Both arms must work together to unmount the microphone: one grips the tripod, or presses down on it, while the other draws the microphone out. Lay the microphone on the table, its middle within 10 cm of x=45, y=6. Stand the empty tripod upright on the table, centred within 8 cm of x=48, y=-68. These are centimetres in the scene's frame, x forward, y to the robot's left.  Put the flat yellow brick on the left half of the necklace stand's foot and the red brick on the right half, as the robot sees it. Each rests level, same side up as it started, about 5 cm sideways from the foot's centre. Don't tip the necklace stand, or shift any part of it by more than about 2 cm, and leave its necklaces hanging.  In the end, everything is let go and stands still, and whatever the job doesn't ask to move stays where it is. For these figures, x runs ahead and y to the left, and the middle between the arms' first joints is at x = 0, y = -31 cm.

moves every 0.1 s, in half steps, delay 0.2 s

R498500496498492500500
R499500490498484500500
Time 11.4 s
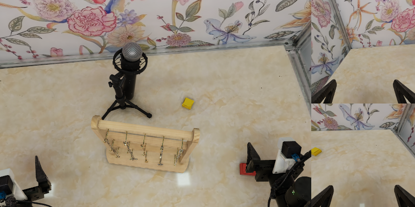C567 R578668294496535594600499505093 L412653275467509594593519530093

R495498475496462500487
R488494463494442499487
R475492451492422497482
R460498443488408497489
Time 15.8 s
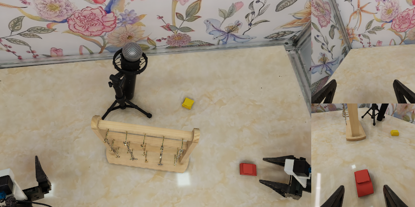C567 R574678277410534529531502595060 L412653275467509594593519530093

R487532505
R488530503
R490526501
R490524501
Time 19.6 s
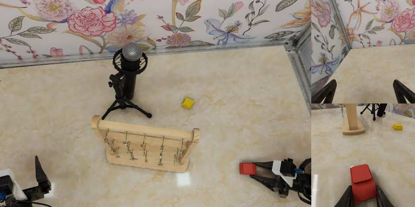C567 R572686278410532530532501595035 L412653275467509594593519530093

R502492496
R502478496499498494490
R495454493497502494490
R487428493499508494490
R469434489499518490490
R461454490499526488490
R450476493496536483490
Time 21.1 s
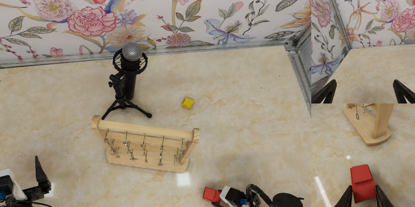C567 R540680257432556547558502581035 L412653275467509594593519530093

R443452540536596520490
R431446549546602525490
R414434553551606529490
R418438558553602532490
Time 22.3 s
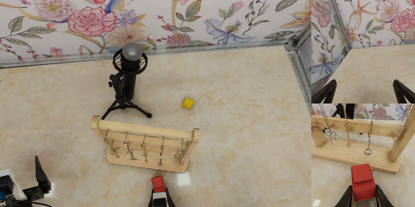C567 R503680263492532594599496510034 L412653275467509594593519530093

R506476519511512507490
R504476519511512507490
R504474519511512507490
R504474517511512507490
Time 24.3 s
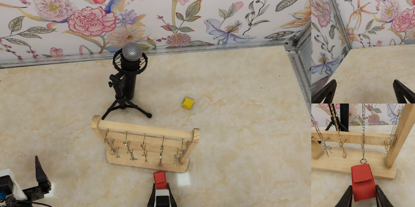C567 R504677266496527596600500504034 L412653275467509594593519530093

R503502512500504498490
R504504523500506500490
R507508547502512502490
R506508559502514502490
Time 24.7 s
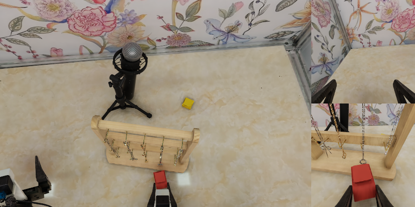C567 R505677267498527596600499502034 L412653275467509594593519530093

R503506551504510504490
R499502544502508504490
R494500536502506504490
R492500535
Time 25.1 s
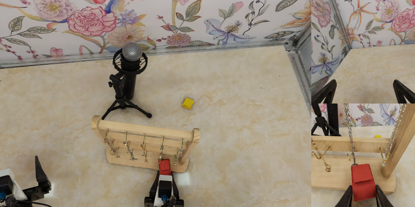C567 R508679276507526596600499494034 L412653275467509594593519530093

R493500529500504504490
R496502524
R490504519498500502490
R491504513
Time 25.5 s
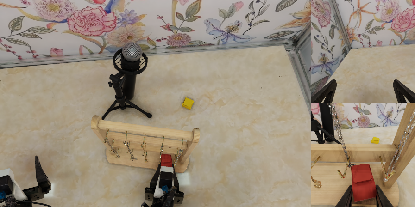C567 R508679281510524596599500490034 L412653275467509594593519530093

R491512509
R489516505
R490518503
R488518503
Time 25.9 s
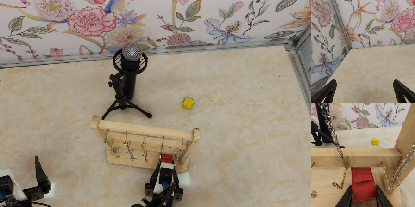C567 R508680282512524596599499488034 L412653275467509594593519530093

R488510503
R488506503
R488502503
R488502503
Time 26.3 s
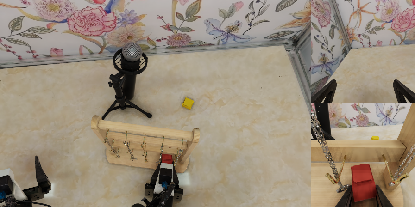C567 R508682282512525596599499488034 L412653275467509594593519530093

R488502503
R488502503
R492502501
R494504501
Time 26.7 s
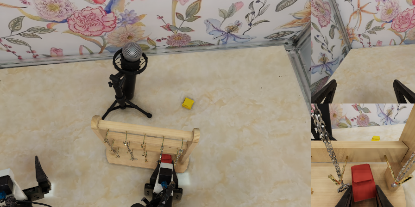C567 R507682282510525596599500489034 L412653275467509594593519530093

R496504502
R496502500
R496502500
R496502500
R496502500
R496502500
R496502500
R496502500
R496502500
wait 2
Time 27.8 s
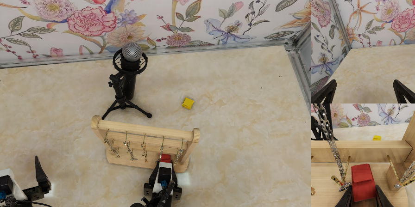C567 R507682283510525596599500490033 L412653275467509594593519530093

hold
hold
hold
R500500500500502500518
R500500500500502500518
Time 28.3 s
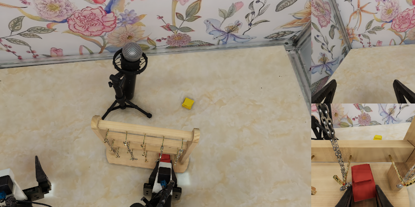C567 R507682283509526596600500490033 L412653275467509594593519530093

R500500500500502500513
R504502498
R506504497
R506504497
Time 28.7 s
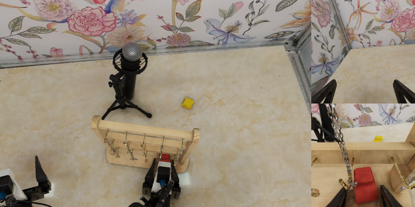C567 R506682283509525596600501490050 L412653275467509594593519530093

R505492492
R503480486500498498500
R502470462500494498500
R500458442500488500500
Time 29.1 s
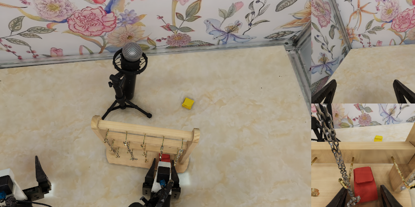C567 R506682283509526596600500490050 L412653275467509594593519530093

R497454413500480500500
R494456403502478504500
R520466428500474504500
R543472456496472502500
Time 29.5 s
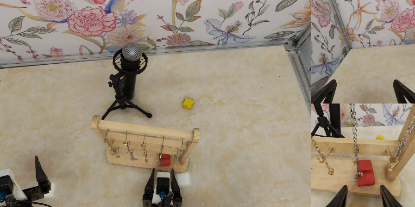C567 R505678274502526596600499499050 L412653275467509594593519530093

R577470494492462501506
R592460520489452505506
R595458538485442505505
R578460542483434504500
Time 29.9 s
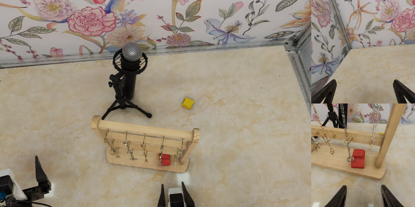C567 R515677267488532594599496513054 L412653275467509594593519530093

R551470550480426500500
R537486552477420492500
R513508570483412490500
R491516588491404493500
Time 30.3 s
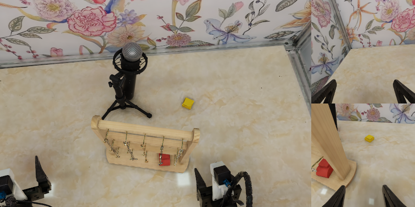C567 R539671282471541586595501532057 L412653275467509594593519530093

R473516606500402502500
R466510609507402507500
R466498599513408513500
R469494589512414515500
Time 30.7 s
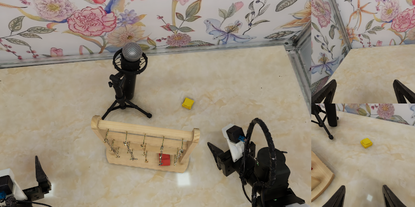C567 R544675305445546570579501562057 L412653275467509594593519530093

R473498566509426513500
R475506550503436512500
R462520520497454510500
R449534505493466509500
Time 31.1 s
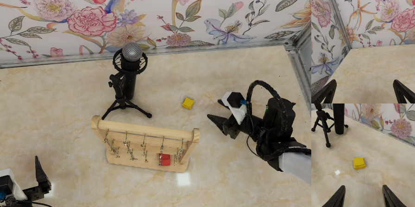C567 R543674324425538554558498582057 L412653275467509594593519530093

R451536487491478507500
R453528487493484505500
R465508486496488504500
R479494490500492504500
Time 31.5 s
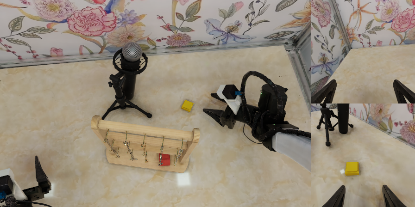C567 R539680329417537543546501589057 L412653275467509594593519530093

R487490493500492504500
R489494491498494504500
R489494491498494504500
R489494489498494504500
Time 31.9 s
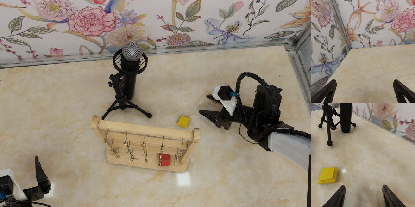C567 R537680329417537542545500589057 L412653275467509594593519530093

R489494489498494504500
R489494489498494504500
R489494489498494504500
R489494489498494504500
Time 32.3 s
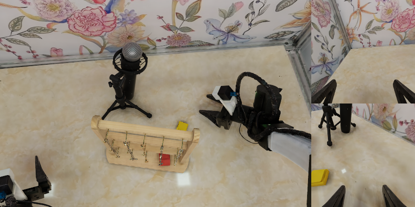C567 R537680329417537542545500589057 L412653275467509594593519530093

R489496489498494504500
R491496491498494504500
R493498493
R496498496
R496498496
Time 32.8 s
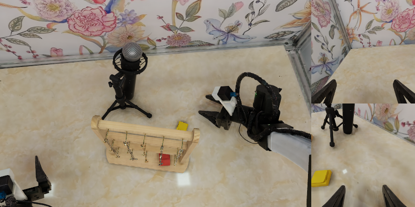C567 R537680328416536540543501590057 L412653275467509594593519530093

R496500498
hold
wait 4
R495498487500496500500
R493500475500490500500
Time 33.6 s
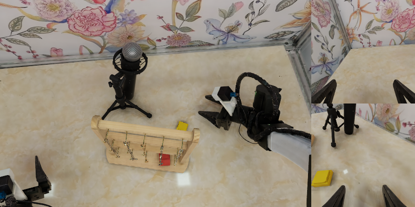C567 R536680328415535539543502590057 L412653275467509594593519530093

R486500444498480498500
R479500415498470498500
R474496401500468498500
R472484405504468500500
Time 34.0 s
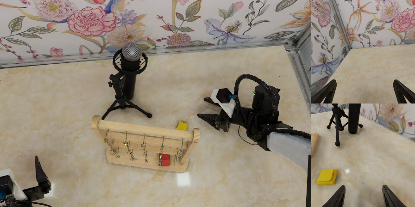C567 R535682323413537532536504593057 L412653275467509594593519530093

R479474429508474503500
R487474450510480503500
R495478467508488503500
R498480478506494501500
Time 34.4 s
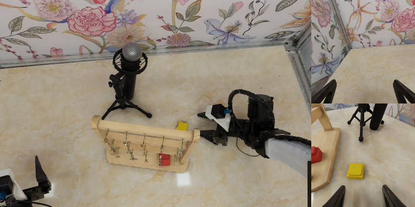C567 R530682311409536520523504597057 L412653275467509594593519530093

R500480484506496501500
R499478490
R501478490
R501478490
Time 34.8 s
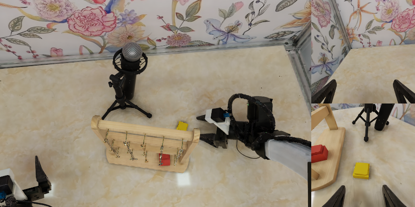C567 R530683310409536519521504598057 L412653275467509594593519530093

R501478490
R501478490
R501478490
R501480494
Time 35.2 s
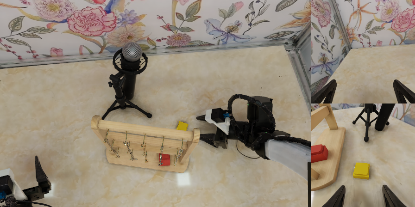C567 R530682309409536519521503598057 L412653275467509594593519530093

R500488498
hold
R500504498
R500504498
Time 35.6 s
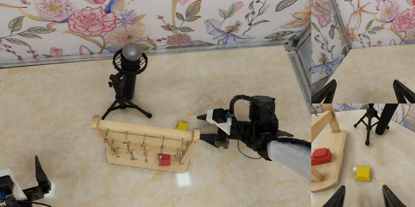C567 R530679309408535519520501598057 L412653275467509594593519530093

R500504498
R500504498
R500504498
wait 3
R494506501
R486512503
R475520505
R469528509
R475534511496504500500
R482542514494506497500
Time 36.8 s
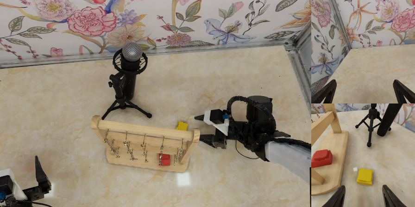C567 R527679308408534517518500598057 L412653275467509594593519530093

R488542515494508497500
R490538517496510496500
R488536519496508496500
R490536517496508496500
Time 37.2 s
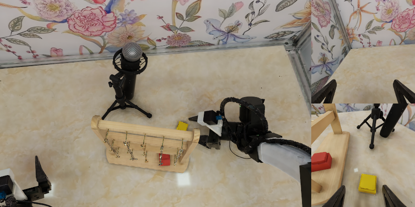C567 R524681308407533516518500598057 L412653275467509594593519530093

R490538515494508497500
R490536519496508498500
R494530519498508498500
R496528518498506496500
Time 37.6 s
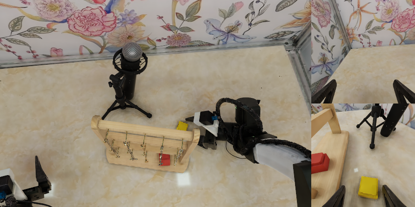C567 R521683308407534517518501598057 L412653275467509594593519530093

R500524518498508496500
R502522518498506496500
R502522516498506496500
R502522516498506496500
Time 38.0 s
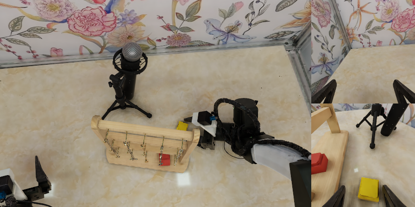C567 R521684309407534517518501598057 L412653275467509594593519530093

R502522516498506496500
R502522516498506496500
R502522516498506496500
R502522516498506496500
R501520512498506498500
R501514508
R500506504
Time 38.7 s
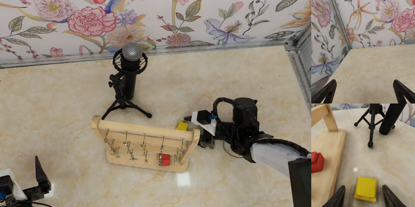C567 R521686310408535518520501598057 L412653275467509594593519530093

hold
hold
hold
R500502500500500500464
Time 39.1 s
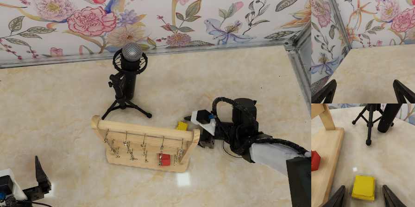C567 R521686311408535519521501598057 L412653275467509594593519530093

R500502500498500500464
R500504500498500500480
R500504498498500500491
R500504498498500500491
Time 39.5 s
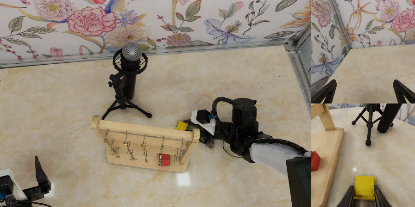C567 R521686311408535520521501598031 L412653275467509594593519530093

R500504500498500500491
R500490500
R500476500
R507448493498504500490
R515420488498508500490
R544404468502522500490
R571404455504536498490
R598414432504552496490
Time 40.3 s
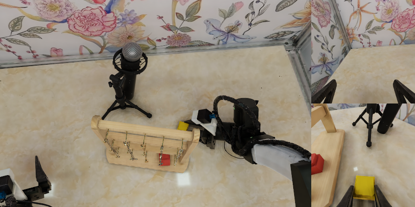C567 R522680308409536521524503597031 L412653275467509594593519530093

R616418432506564497490
R593430417505566492490
R564440408505562488490
R515472395500552482490
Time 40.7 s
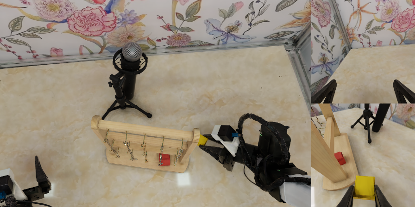C567 R535672294418540540545504589031 L412653275467509594593519530093

R478500383492546477490
R452528382484544478490
R447546390480548478490
R436552421486562484490
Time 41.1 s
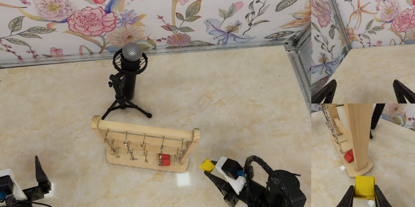C567 R531666270431547555562498579031 L412653275467509594593519530093

R427548450493576489490
R413530501510590501490
R394492549530600517490
R383464580547602529490
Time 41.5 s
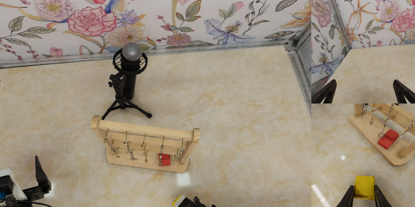C567 R512680250448563558572495569031 L412653275467509594593519530093

R385452582555598534490
R404454570551586529490
R426462557546576521490
R462472556535560512490
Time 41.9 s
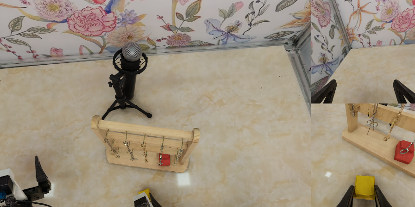C567 R490681258469547583592492538031 L412653275467509594593519530093

R484482557525548507490
R509488549518536504490
R512490539512526501490
R521490530510518499490
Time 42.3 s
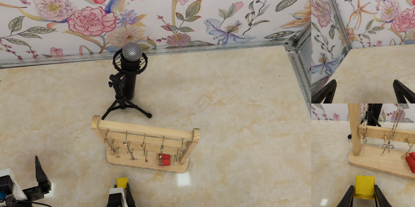C567 R475678266489531594599499512031 L412653275467509594593519530093

R522490520508514497490
R519492514506510497490
R517492512506510497490
R515492512506508497490
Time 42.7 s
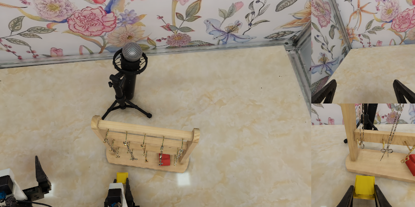C567 R476678268492529595600500508031 L412653275467509594593519530093

R515492512504508496490
R515492512504508498490
R515492512504508496490
R515492512504508496490
R515492512504508496490
R515492512504508496490
R515492512504508496490
R515492512504508496490
R515492512504508496490
R513492509504508498490
R509494507504506498490
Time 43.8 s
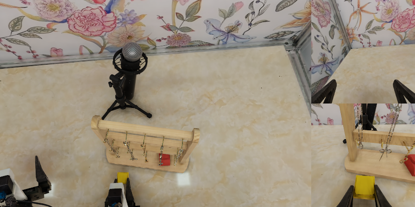C567 R477678268494529596600499507031 L412653275467509594593519530093

R506496503
hold
hold
hold
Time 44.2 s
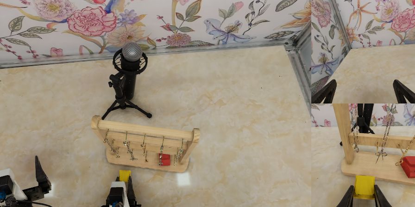C567 R478677269496527596600499504031 L412653275467509594593519530093

R503502512502504500490
R504504523502506500490
R507508549502512502490
R510510561502514502490
R509508553502512502490
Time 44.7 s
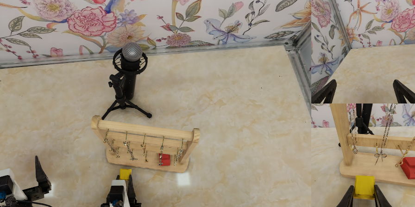C567 R478677271498527596600499502031 L412653275467509594593519530093

R507506545502510500490
R502504536502508500490
R500504534502508500490
R499504524
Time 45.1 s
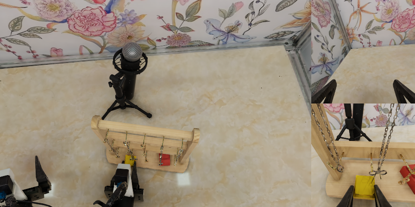C567 R481679282507526596600501493031 L412653275467509594593519530093

R504504523498504498490
R504504519498504496490
R503504514
R501512508
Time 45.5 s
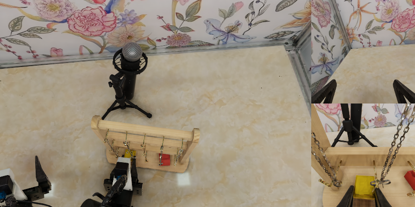C567 R480679286509526596600501490030 L412653275467509594593519530093

R502518502
R500520502
R498518502
R498510504
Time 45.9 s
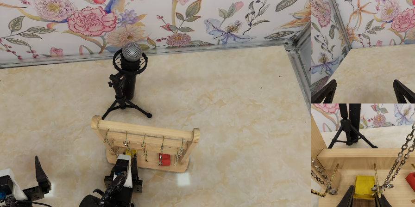C567 R481681286510526596599500490030 L412653275467509594593519530093

R496502504
R496498504
R496498504
R496498504
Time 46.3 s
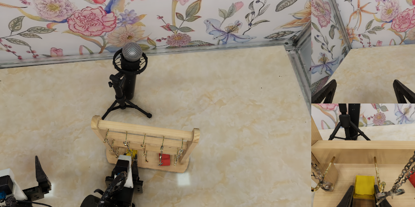C567 R481683286510526596599499489030 L412653275467509594593519530093

R496498504
R496498502
R496498502
R496500502
R496500502
